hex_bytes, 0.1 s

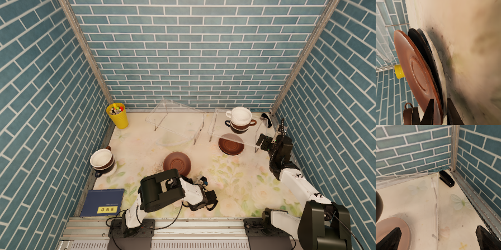R 430 700 506, 27 37 89, 94 8 -32, 96. L -33 866 361, -38 40 84, 10 92 -39, 15. Camera 892, 0 76 65, 100 0 0

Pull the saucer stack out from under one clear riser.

80080080080080080000081C8107EB800800800DBA
